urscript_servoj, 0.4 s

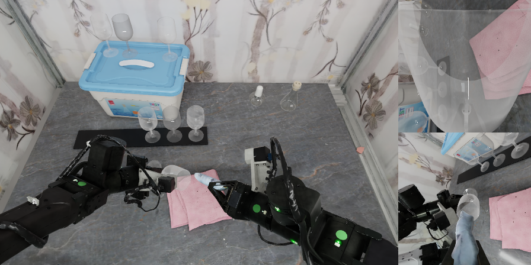R joints 52 55 33 -2 -1 60, 206 -33 207, 54 74 -40, 19 -57 -80, 21. L joints -24 75 35 -3 21 74, 293 114 105, 48 -60 -64, -77 6 -63, 7. Camera -6 -2 712, 58 2 -81, 2 -100 -1
servoj([0.9154, 0.9597, 0.5813, -0.0306, -0.0157, 1.0511]) # right
rq_move(198) # right
servoj([-0.4242, 1.3158, 0.6024, -0.0459, 0.3715, 1.2993]) # left
rq_move(237) # left

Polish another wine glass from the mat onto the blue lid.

servoj([0.6995, 1.3107, 0.9790, -0.5732, -0.2434, 0.9479]) # right
rq_move(255) # right
servoj([-0.6891, 1.2232, 0.4478, 0.0763, -0.0938, 1.1768]) # left
rq_move(255) # left
